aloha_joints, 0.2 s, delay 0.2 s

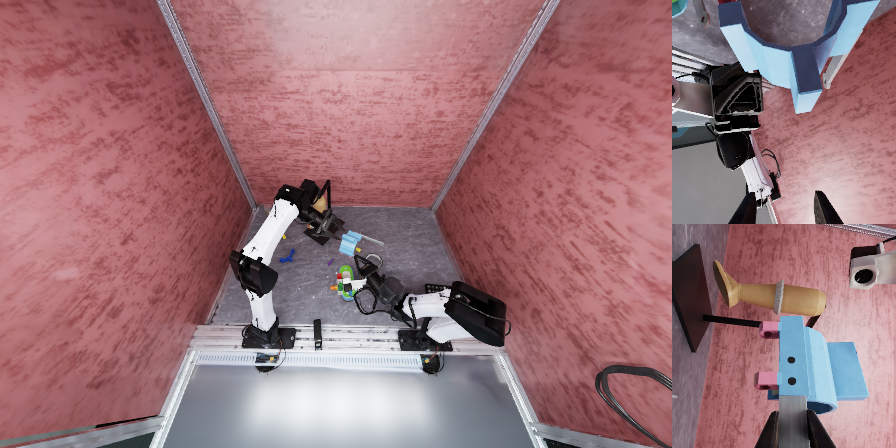R joints 57 82 16 70 24 -101, 255 -37 199, 83 55 6, -15 11 98, 16. L joints -23 108 121 -89 55 -81, 286 38 324, -18 -81 -56, 82 -44 36, 34. Camera -130 52 873, 64 0 -77, 1 -100 1
[-0.395, 1.880, 2.110, -1.553, 0.956, -1.422, 0.37, 0.998, 1.430, 0.271, 1.225, 0.412, -1.762, 0.17]

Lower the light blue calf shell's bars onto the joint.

[-0.385, 1.946, 2.159, -1.587, 1.002, -1.475, 0.38, 1.025, 1.385, 0.226, 1.357, 0.385, -1.858, 0.00]
